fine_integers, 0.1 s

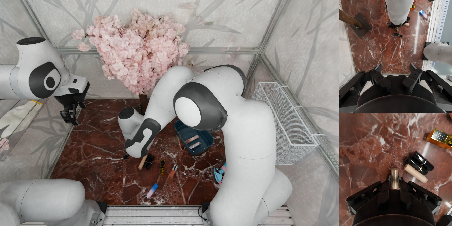R 322 107 27, 0 1 -100, -97 -26 0, 19. L 333 311 329, 1 2 -100, -100 -2 -1, 85. Camera -117 -76 872, 65 0 -76, 0 -100 -1
32156,10703,2695,-24918,19102,107,1914,33303,31098,32865,-22323,21872,100,8497

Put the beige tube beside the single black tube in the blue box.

32412,9101,6922,-25001,18986,69,0,33303,31098,32866,-22323,21872,100,8500
